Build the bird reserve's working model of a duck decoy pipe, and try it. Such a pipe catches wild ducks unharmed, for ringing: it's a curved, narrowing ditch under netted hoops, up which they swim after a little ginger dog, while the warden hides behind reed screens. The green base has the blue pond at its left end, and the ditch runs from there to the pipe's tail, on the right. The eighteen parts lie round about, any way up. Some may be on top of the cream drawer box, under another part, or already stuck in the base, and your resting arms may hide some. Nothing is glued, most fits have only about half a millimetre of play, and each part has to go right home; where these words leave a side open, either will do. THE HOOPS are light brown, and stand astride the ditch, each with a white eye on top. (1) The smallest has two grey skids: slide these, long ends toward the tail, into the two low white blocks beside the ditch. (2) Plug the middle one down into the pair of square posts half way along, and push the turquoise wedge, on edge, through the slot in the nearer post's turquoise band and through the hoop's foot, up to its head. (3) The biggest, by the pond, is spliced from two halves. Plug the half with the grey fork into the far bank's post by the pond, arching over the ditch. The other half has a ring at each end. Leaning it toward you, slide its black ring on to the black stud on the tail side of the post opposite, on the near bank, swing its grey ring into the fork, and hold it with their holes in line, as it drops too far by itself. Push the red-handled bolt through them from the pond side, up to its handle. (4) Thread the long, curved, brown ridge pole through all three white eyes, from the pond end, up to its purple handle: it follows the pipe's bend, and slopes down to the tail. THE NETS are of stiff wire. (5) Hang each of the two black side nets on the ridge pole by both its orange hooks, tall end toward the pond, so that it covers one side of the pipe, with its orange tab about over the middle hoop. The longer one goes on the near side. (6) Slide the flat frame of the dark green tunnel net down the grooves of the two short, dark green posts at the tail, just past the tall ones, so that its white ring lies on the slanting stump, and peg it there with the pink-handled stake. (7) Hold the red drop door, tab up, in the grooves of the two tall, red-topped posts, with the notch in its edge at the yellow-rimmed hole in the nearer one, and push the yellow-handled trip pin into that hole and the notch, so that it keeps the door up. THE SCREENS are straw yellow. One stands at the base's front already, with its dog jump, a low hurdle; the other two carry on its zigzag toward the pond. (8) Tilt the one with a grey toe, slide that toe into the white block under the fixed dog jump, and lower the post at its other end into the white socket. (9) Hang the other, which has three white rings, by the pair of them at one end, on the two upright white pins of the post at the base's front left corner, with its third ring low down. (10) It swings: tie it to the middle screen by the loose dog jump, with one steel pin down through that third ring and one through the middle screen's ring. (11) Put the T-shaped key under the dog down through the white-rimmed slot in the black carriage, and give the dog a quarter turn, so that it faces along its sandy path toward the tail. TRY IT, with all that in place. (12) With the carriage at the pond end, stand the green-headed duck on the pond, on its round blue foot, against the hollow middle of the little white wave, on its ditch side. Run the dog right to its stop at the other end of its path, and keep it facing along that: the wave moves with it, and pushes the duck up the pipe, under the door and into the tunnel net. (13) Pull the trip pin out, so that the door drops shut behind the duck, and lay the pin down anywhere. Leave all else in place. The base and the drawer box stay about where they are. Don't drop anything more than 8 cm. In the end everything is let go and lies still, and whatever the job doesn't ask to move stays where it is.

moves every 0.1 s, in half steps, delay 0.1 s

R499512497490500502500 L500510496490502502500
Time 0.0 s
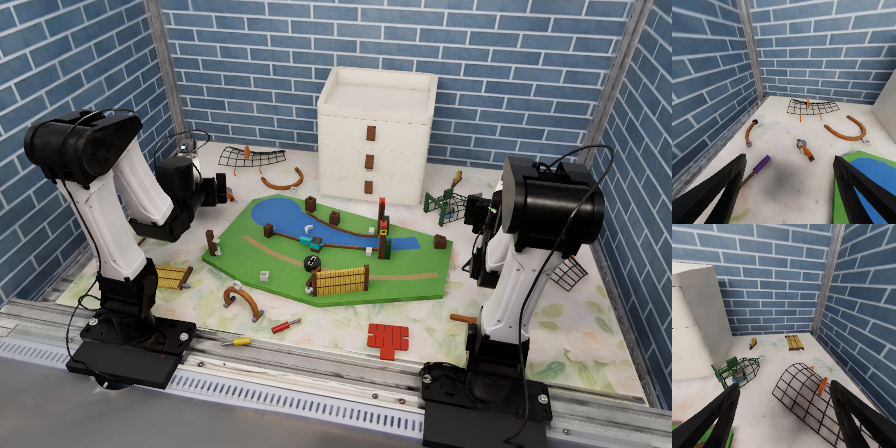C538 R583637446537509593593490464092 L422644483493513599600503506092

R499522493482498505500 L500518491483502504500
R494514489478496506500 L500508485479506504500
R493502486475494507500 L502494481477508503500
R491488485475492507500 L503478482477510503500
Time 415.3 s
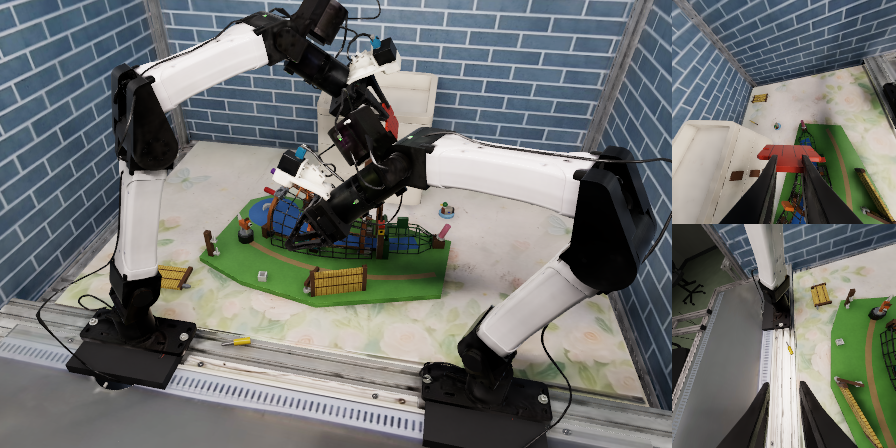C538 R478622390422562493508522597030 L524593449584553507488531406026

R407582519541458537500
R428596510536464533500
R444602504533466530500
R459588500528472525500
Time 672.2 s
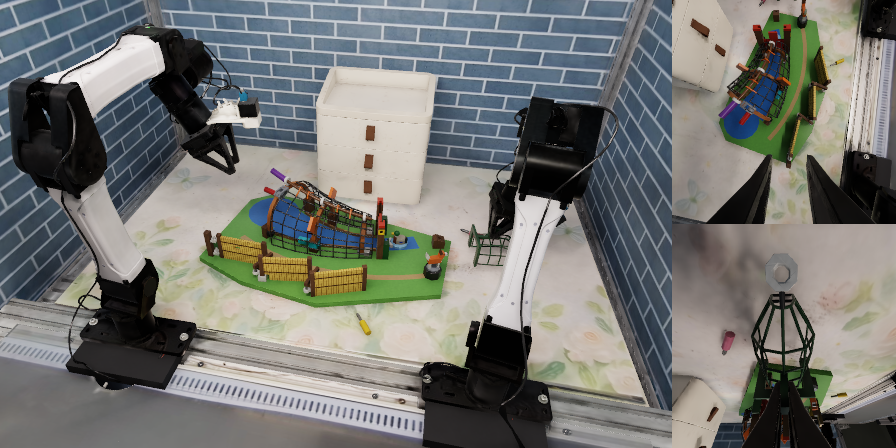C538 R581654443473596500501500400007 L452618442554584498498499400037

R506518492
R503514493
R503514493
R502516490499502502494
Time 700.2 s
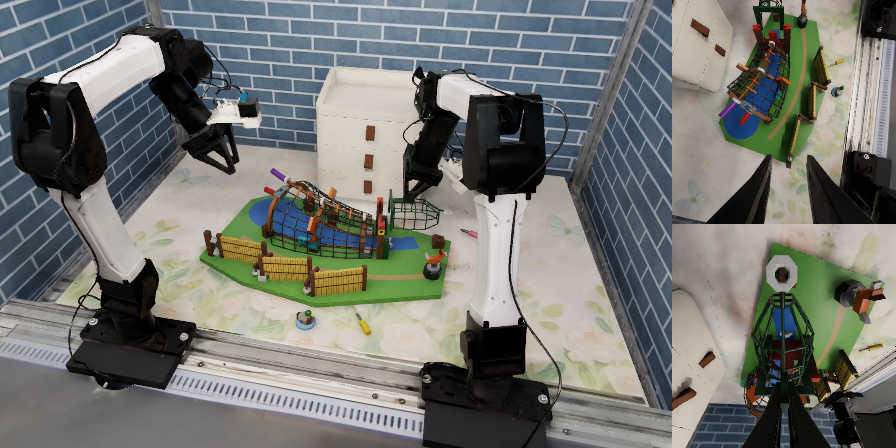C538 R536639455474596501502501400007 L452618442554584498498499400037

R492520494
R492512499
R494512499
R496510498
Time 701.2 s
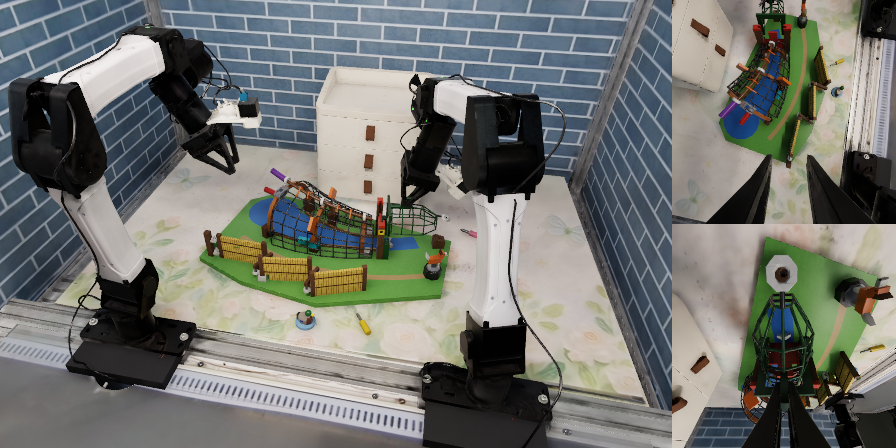C538 R535642454474596500501500400007 L452618442554584498498499400037

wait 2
R496506498
R494512499500500504495
R492512499
R494506499
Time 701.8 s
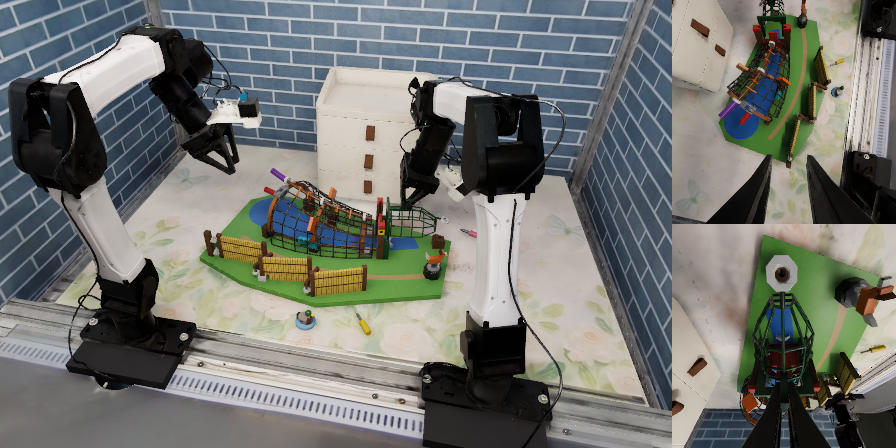C538 R534644454473596499501499400007 L452618442554584498498499400037

R497498503
R497496503
R497496501
R497496501
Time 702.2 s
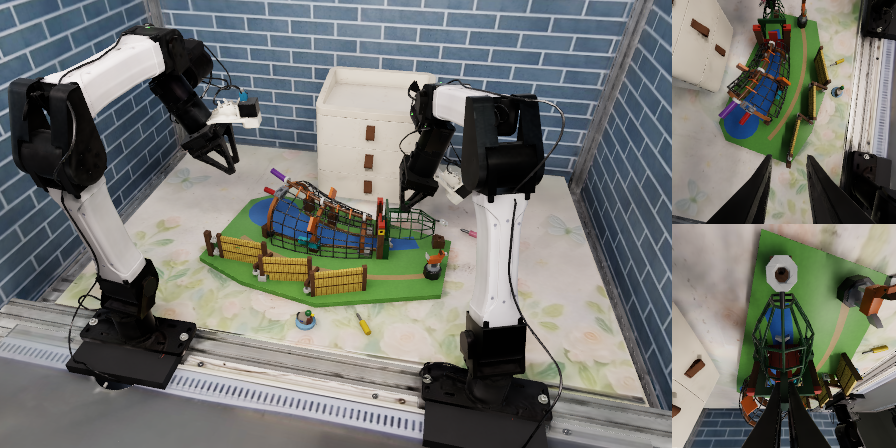C538 R534644454472596500500500400007 L452618442554584498498499400037

R498496499
R498496499
R500496500
R500496500
R500496500
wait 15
R500496500
R500494500
R500494500
R500494500
R499494502
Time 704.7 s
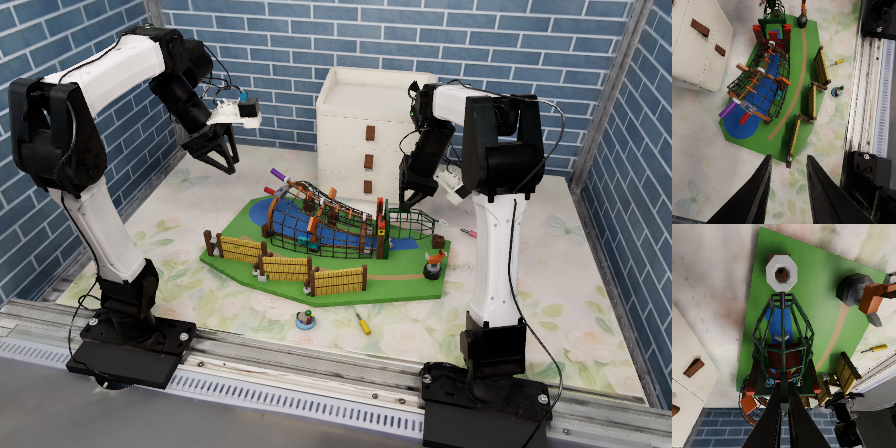C538 R534644454472596499500499400007 L452618442554584498498499400037

R501496503
hold
hold
hold
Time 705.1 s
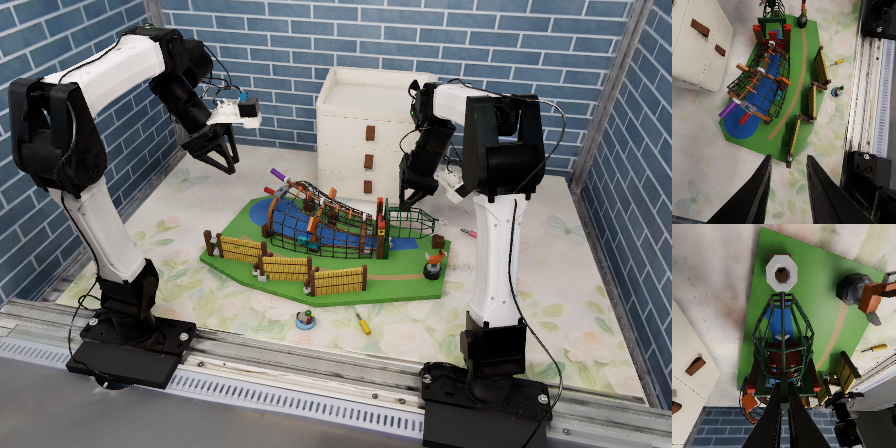C538 R534643454472596500500500400007 L452618442554584498498499400037

hold
R502504501
R506508502
R504510502
R502514501499500497494
R502514501
R502514501
R502514501
R502514501
R502514501
R502514501
R503514499
R502514496
R502512496
R501508498
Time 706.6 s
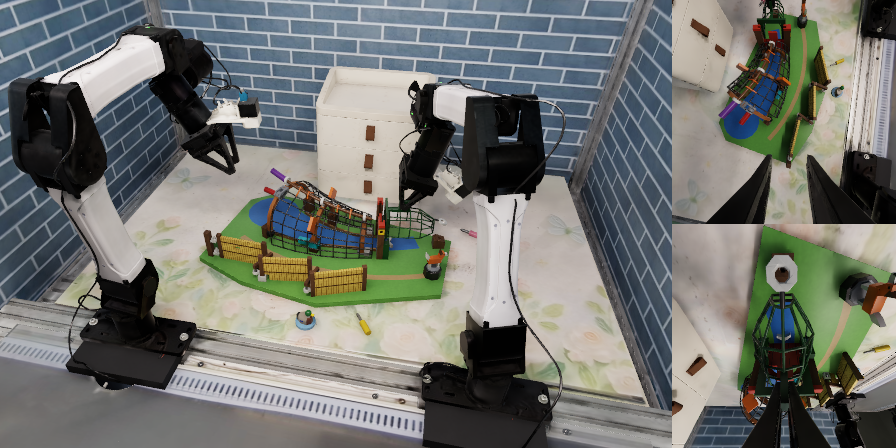C538 R534644454472596500500500400007 L452618442554584498498499400037

R501506498
R501506498
R501506498
R501504498
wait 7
R500506500
R500510500
R500508500
R500506500
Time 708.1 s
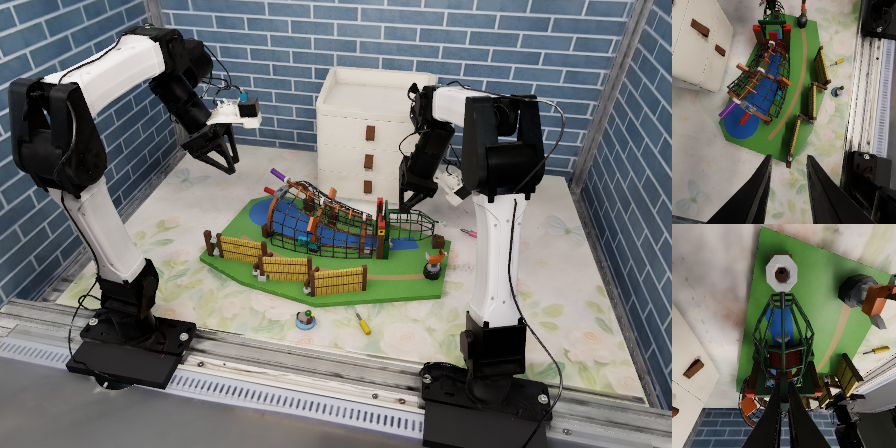C538 R534645454472596500501500400007 L452618442554584498498499400037

hold
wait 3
R500508500
R500514500
R499514502
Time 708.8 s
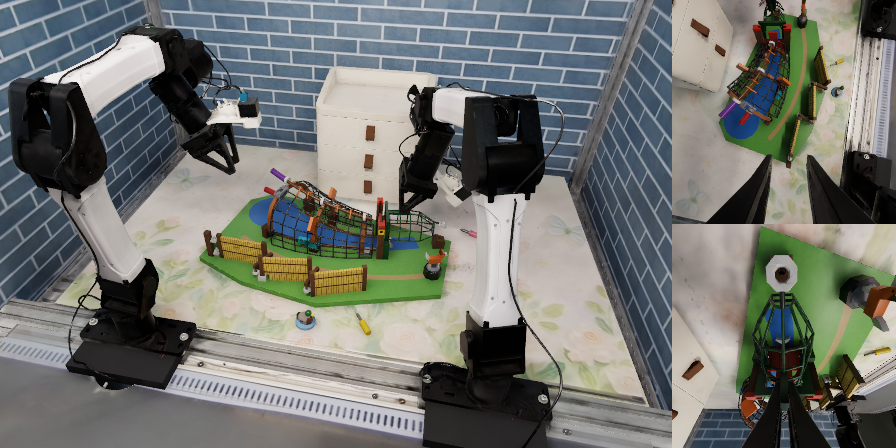C538 R534646454472596500501500400007 L452618442554584498498499400037

R499516502
R500516500
R500514500
R500514500
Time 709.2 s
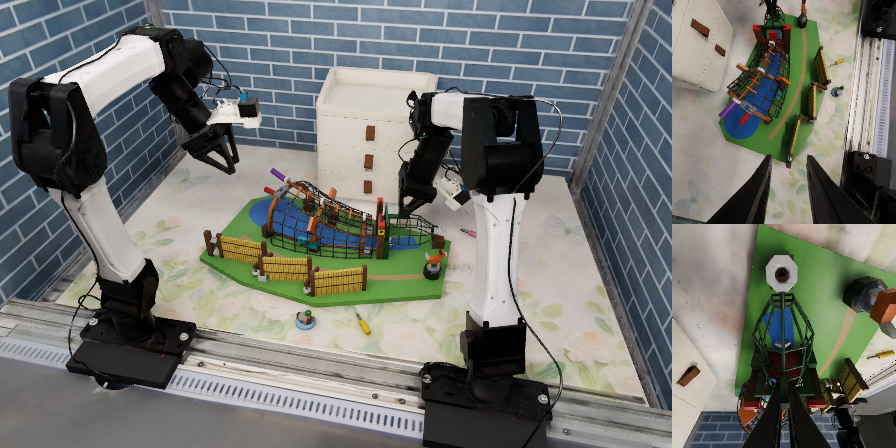C538 R534649454472596499501500400007 L452618442554584498498499400037

R499514502
R499514502
R500516500
R500516500
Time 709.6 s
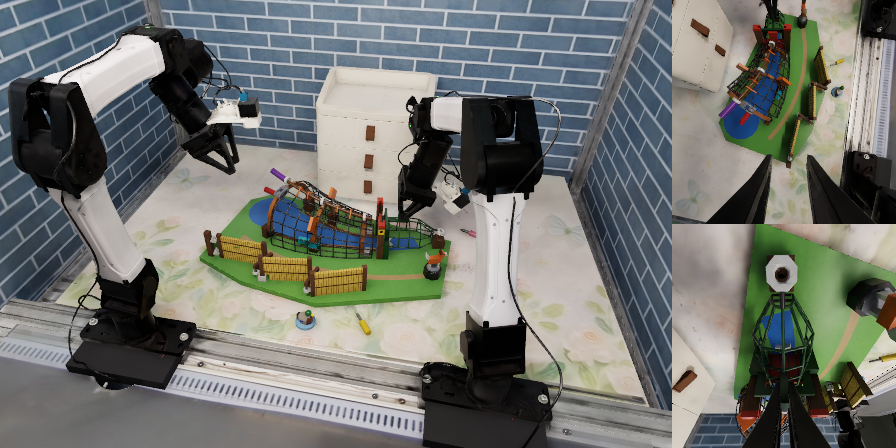C538 R534651454473596499501499400007 L452618442554584498498499400037

R500514500
R499514502
R499516502
R499516502
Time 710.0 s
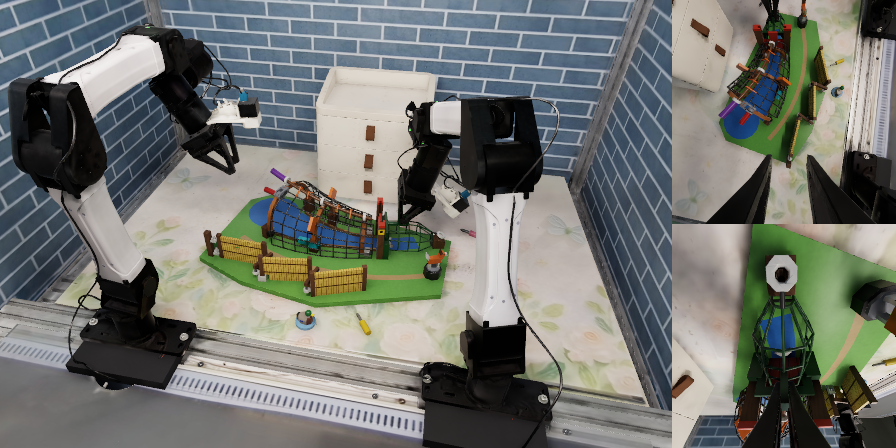C538 R534653454473596499501500400007 L452618442554584498498499400037

R503516499
R504514495499500497495
R504514495
R504514495
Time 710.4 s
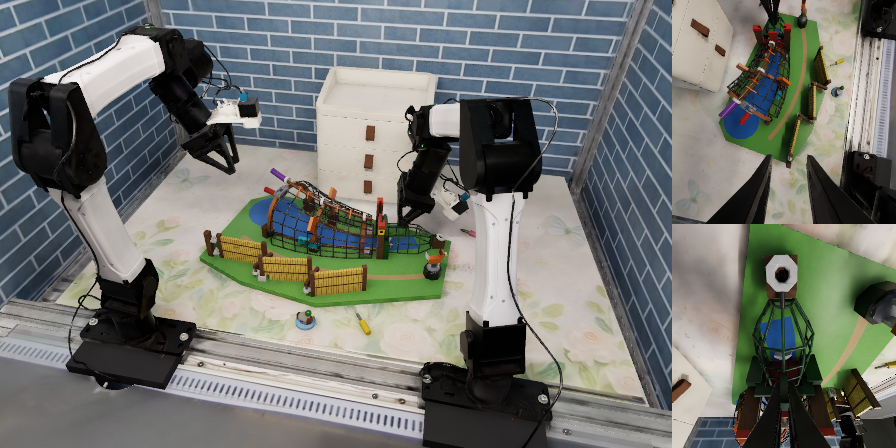C538 R534655454473596499501500400007 L452618442554584498498499400037

R506514496
R506514496
R506514496
R506514496
R506514496
R506514496
R506514496
R506514496496500498514
R506514496496500498509
R506512496498500499507
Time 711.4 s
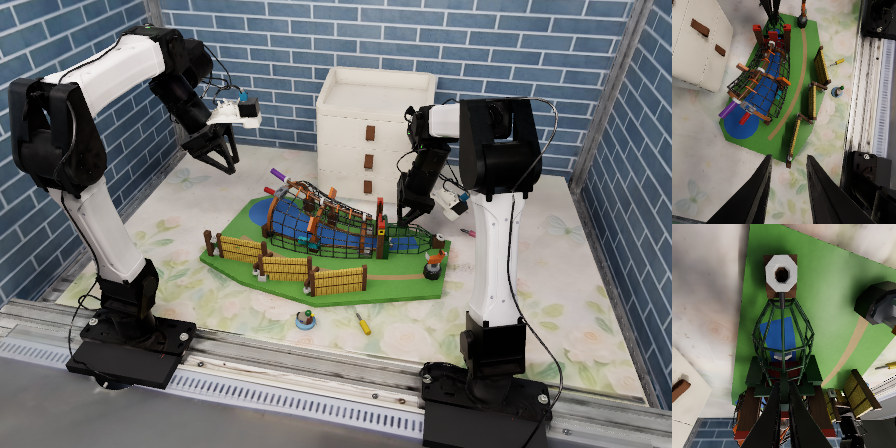C538 R534656453473596498501498400017 L452618442554584498498499400037

R504502502
R503494503
R501494503
R501494503
R503474497500498500500
R508454492
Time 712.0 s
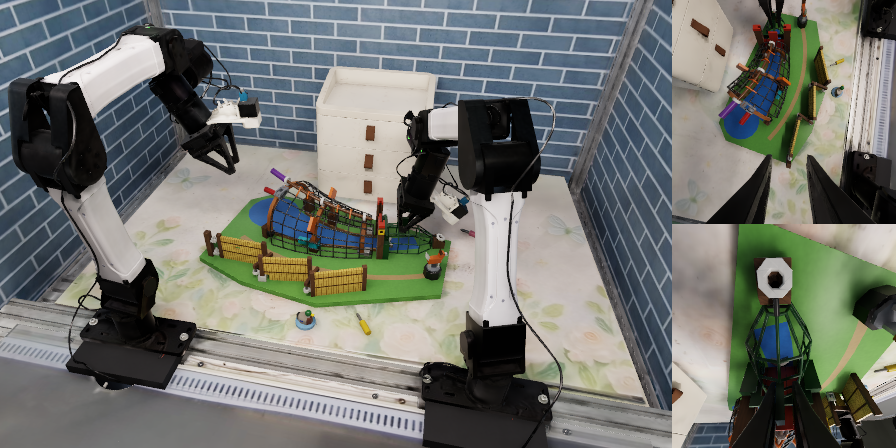C538 R534657453473596497501498400016 L452618442554584498498499400037

R511430496503486503515
R514408502509472508515
R528420512520450515509
R536442518526432520500
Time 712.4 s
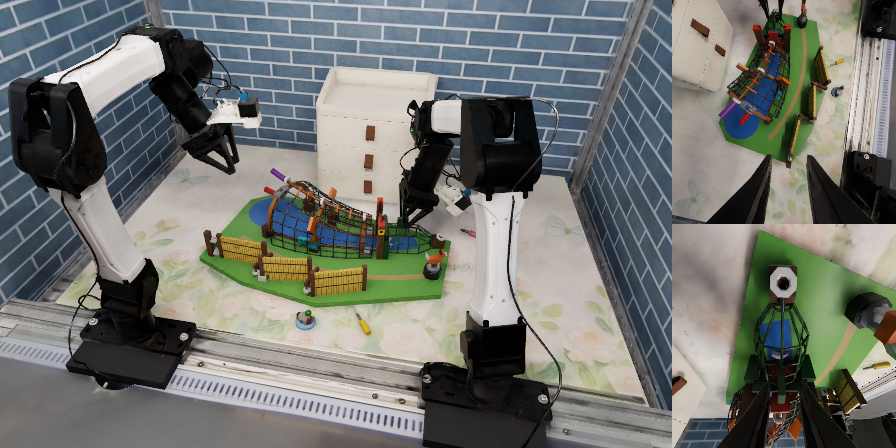C538 R536652454473596497509499400030 L452618442554584498498499400037

R541472516533420525500
R538486519538412527500
R534502521542406529500
R532514522546404529500
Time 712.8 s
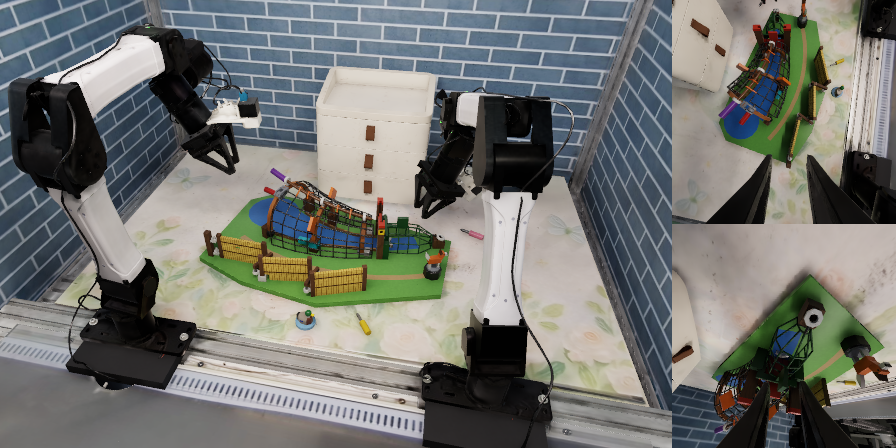C538 R546648456464593500545518413030 L452618442554584498498499400037

R532520522551406529500
R535514526557408529500
R535510524564410528500
R538512523569412528500
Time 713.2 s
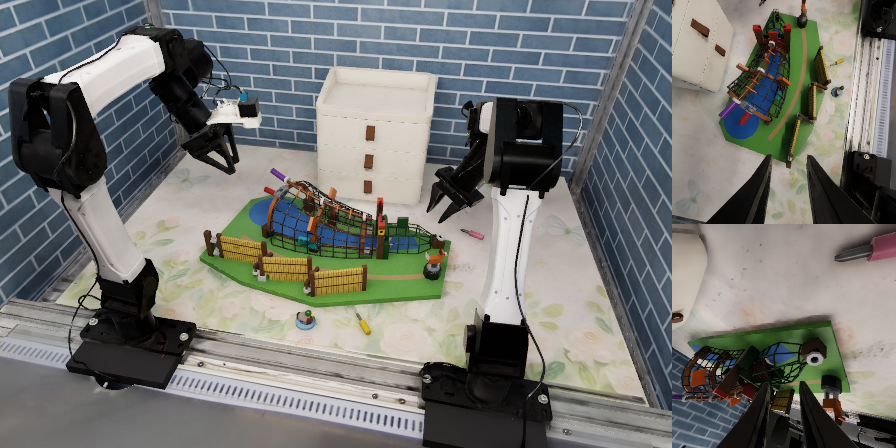C538 R554653457453588502573540444030 L452618442554584498498499400037

R538510523574416526500
R539512521577420523500
R538512519581422520500
R538510519585426520500
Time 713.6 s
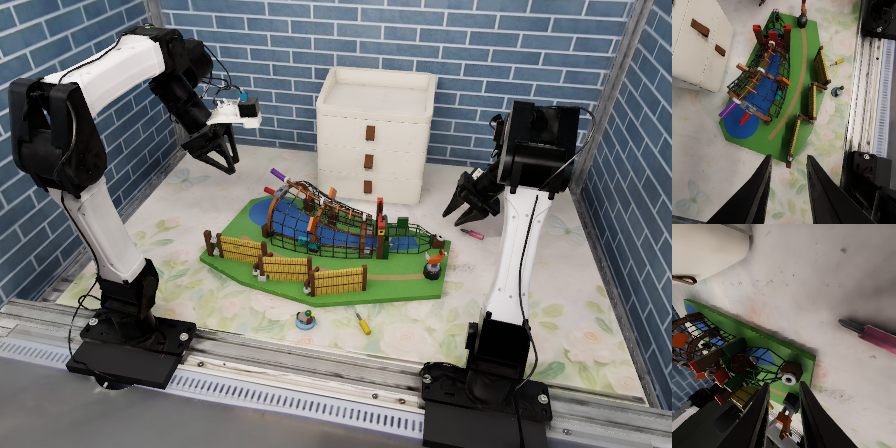C538 R564657458444582510581557490030 L452618442554584498498499400037

R540508517589428517500
R543506516589432515500
R542504514591438511500
R543502512590444509500
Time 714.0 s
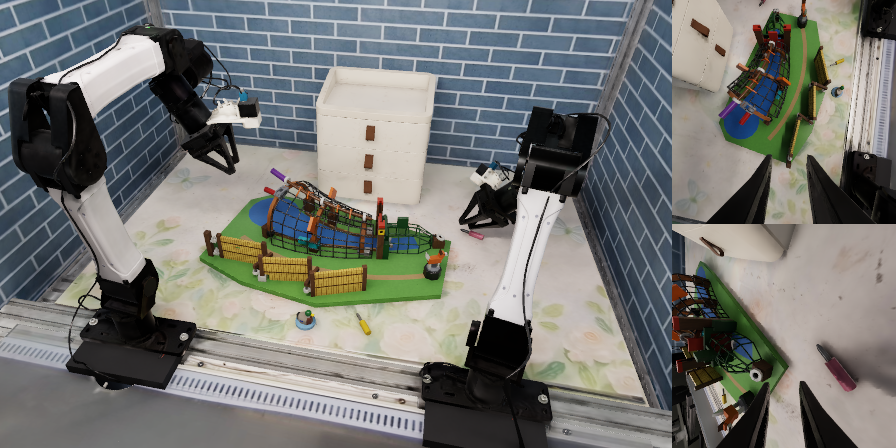C538 R574661457436574520575555537030 L452618442554584498498499400037

R540498513590450504500
R539498510586454502500
R535498511585460500500
R535498511584462497500
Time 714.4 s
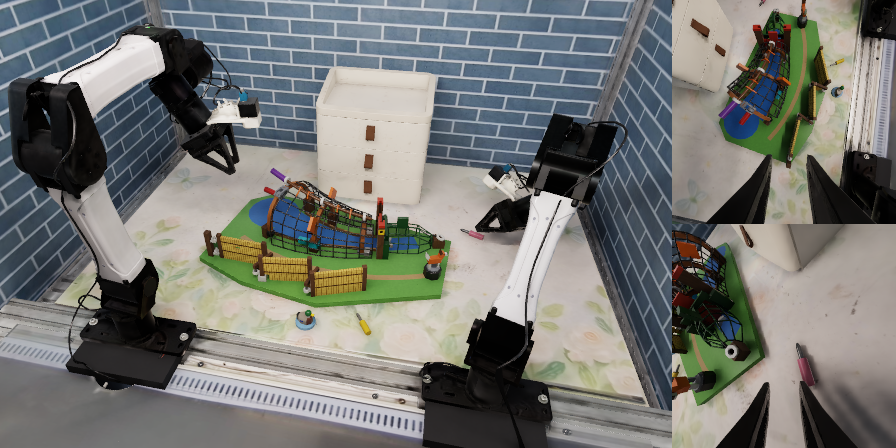C538 R583664456432566531563533570030 L452618442554584498498499400037

R533500514582468496500
R532504516579474495500
R511508516558482501500
R489508515539488506500
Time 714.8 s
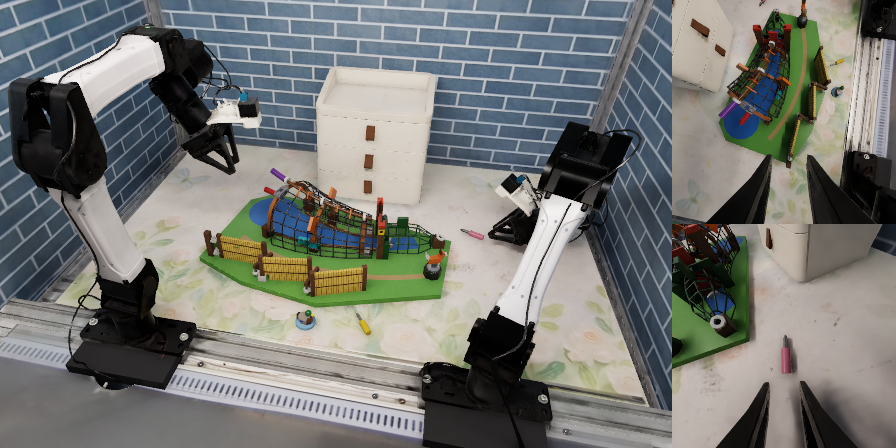C538 R590668456430558542553503584030 L452618442554584498498499400037

R483500514525494509500
R484492513515498511500
R486486513510500511500
R486484512508500512500
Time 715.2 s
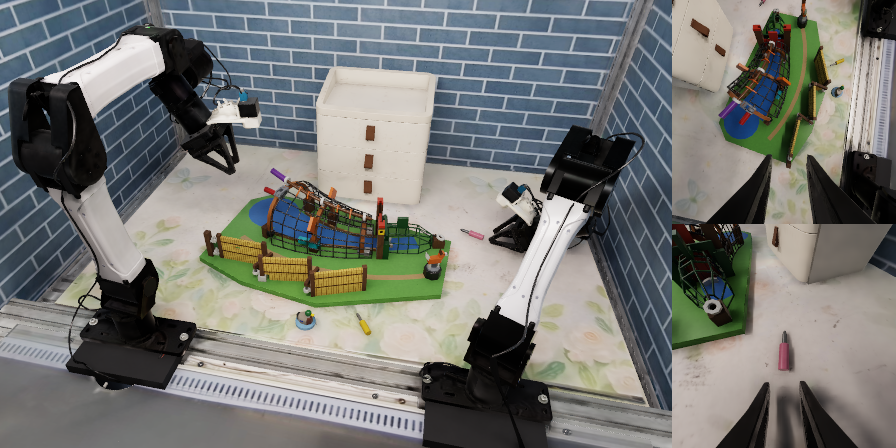C538 R590671456430556545551495586030 L452618442554584498498499400037

R484484511507500514500
R485482509506500516500
R486484507505500513500
R491490505502500510500
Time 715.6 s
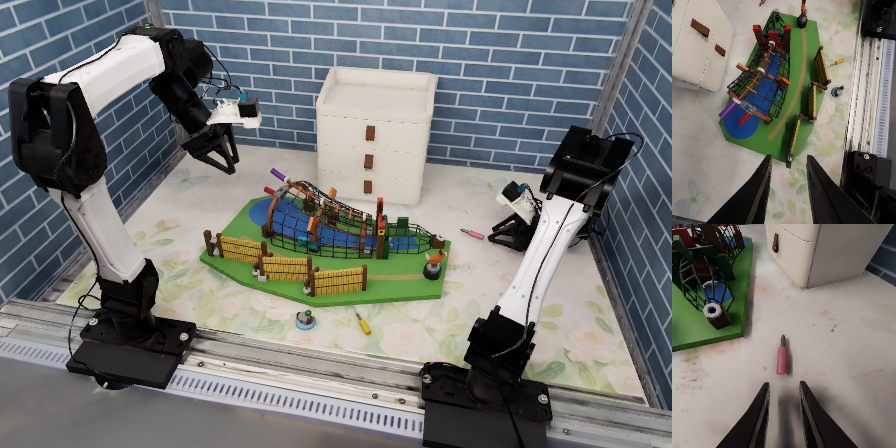C538 R588670457428553546551495586030 L452618442554584498498499400037

R496492505501500507500
R498494504
R501496503
R502496501
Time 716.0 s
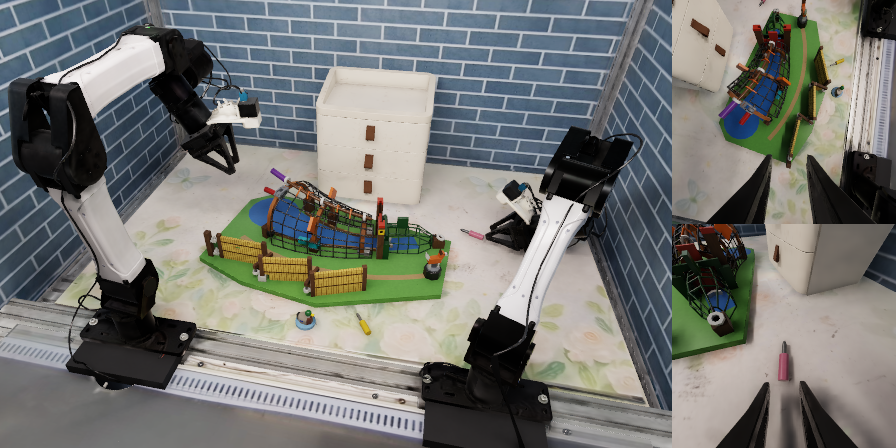C538 R588669458427550546551496586030 L452618442554584498498499400037

hold
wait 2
R499504508501502498500
R492510514501504498500
R487514516502506496500
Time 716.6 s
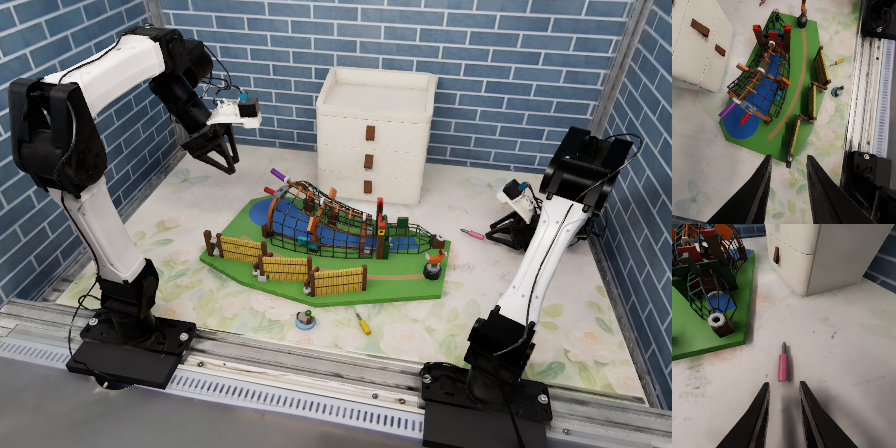C538 R587669459427550547551495586030 L452618442554584498498499400037

R480518515499508497500
R481514514499508497500
R490504518502508496500
R497496516504508495500
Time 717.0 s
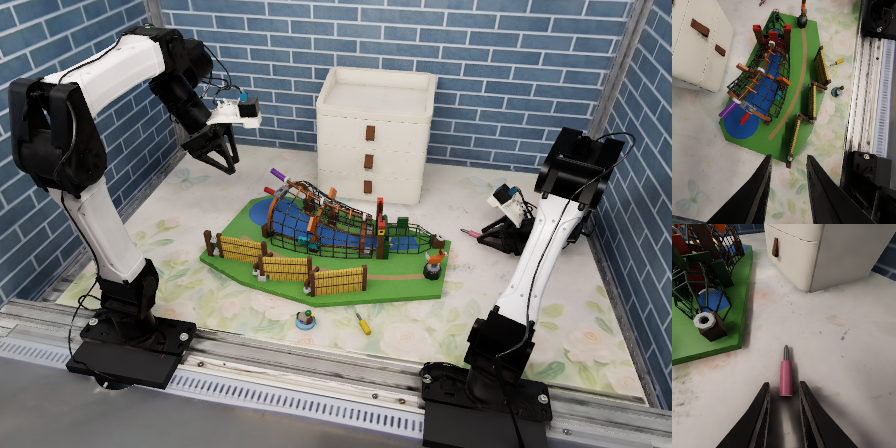C538 R583673460427550546552497585030 L452618442554584498498499400037

R497492512504508495500
R492492508502506494500
R489494506501506494500
R491496505500504496500
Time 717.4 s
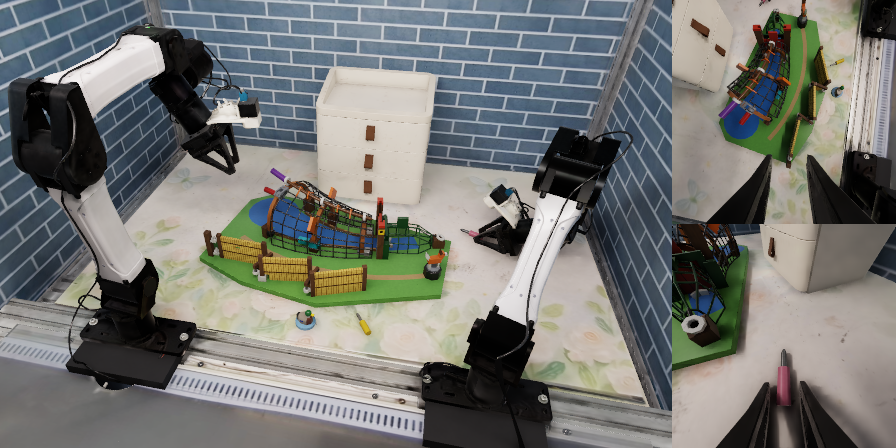C538 R582674461428549549554497584030 L452618442554584498498499400037

R497496503500504496500
R504494502499504493500
R504496500499504493500
R505496498499504493500
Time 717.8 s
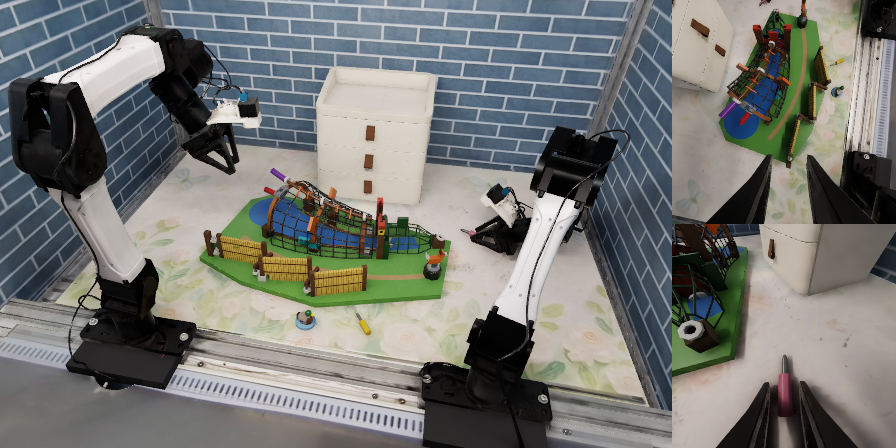C538 R581674462428549549555497584030 L452618442554584498498499400037

R503496497499502493500
R504496500499502493500
R504496500
R504496502
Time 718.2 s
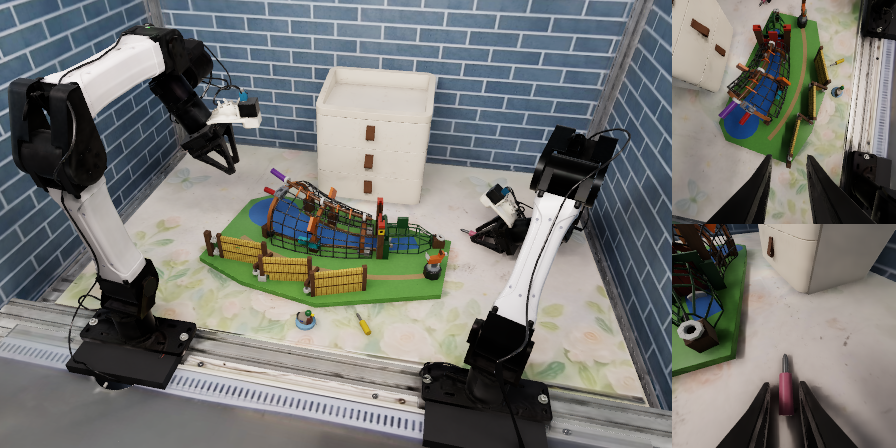C538 R581674461429551549555497583030 L452618442554584498498499400037

R502496501
hold
hold
R500498500502500501470
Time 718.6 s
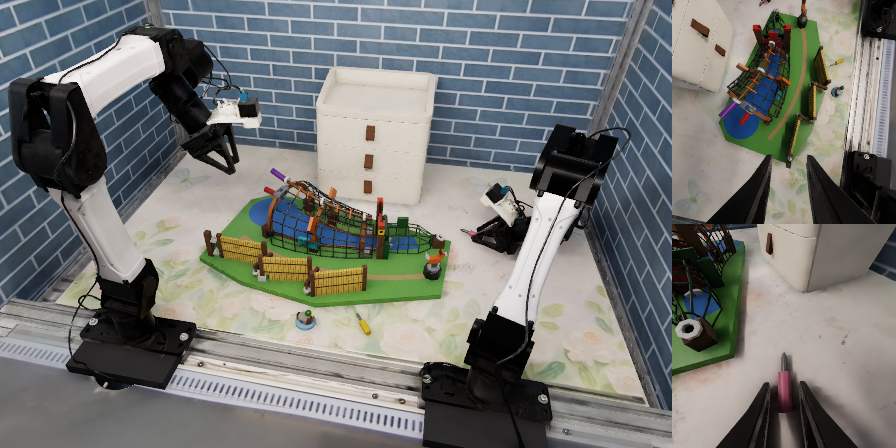C538 R581674461430552549556496583030 L452618442554584498498499400037

R500498500502500501470
R500498500502500501488
R500496500502500501489
R500496500501500503489
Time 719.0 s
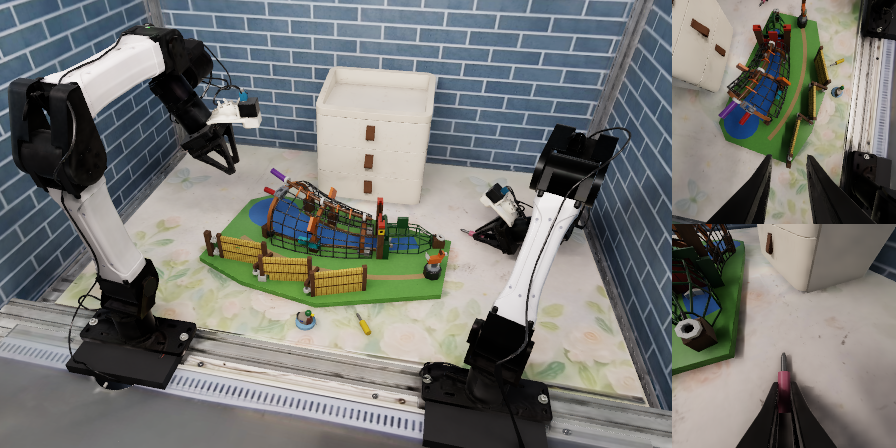C538 R581674461430552549556496583012 L452618442554584498498499400037

R500498500501500503489
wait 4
R497482497498500504490
R492466492496500505490
R491444492476512516490
R491424496461524525490
R488430497442534534490
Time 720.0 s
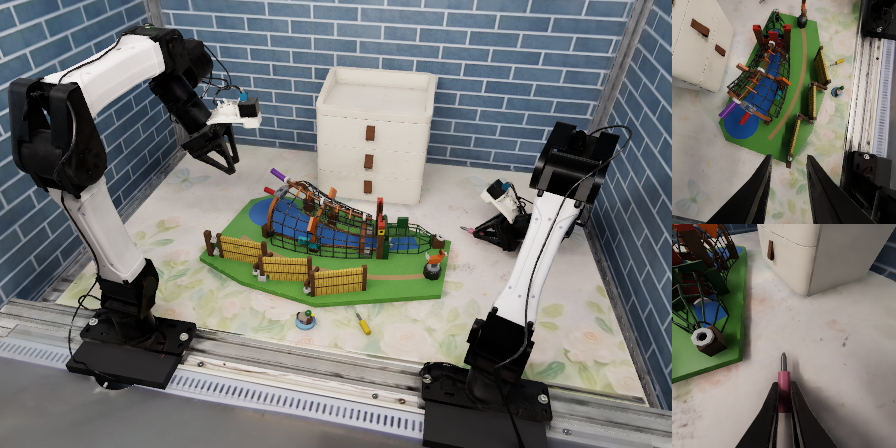C538 R580669460430552548558502582012 L452618442554584498498499400037

R484444497429542539490
R479466493418546543490
R479478489413548545490
R483482488410550542490
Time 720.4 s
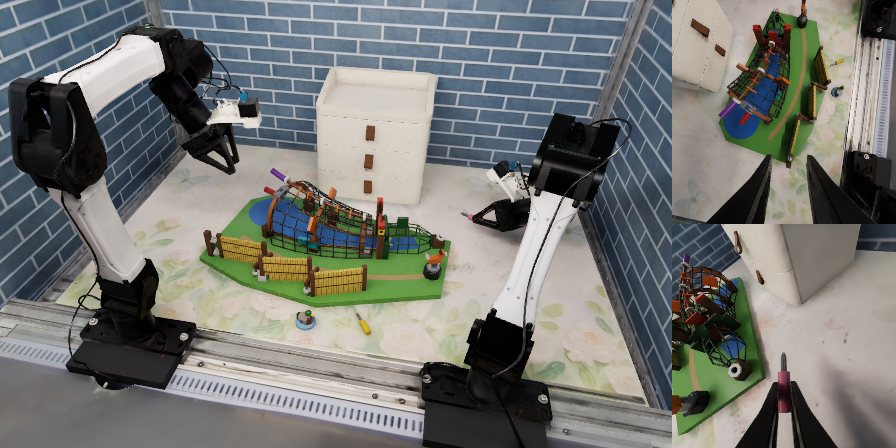C538 R577659460428553545568542560012 L452618442554584498498499400037

R487480490410550537490
R487478490411550535490
R485476489411550534490
R486478487410552531490
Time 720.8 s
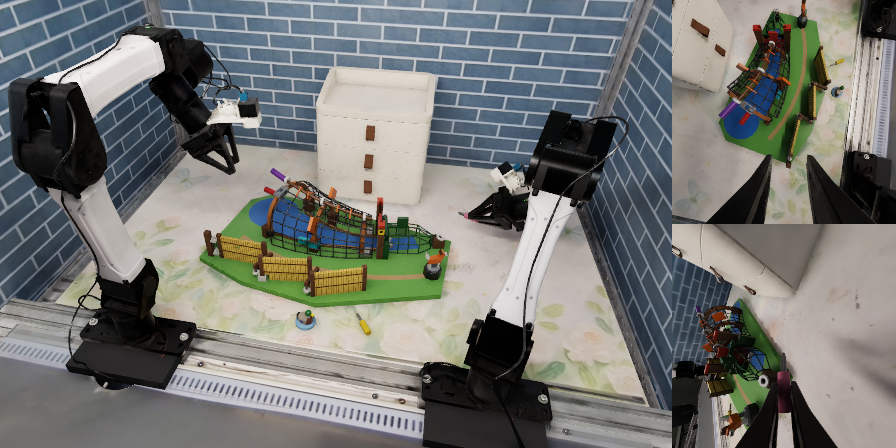C538 R574656459426555538565574519012 L452618442554584498498499400037

R486478487410552531490
R486478487409552528490
R486476487410552526490
R487476486409554524490
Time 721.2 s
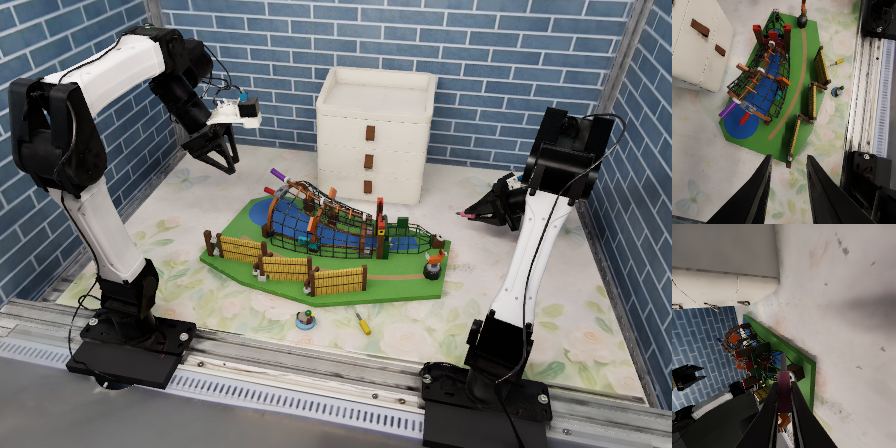C538 R571652458425557532550582471012 L452618442554584498498499400037

R487476484409554524490
R487476484410554522490
R487476484410556522490
R486476481409556519490
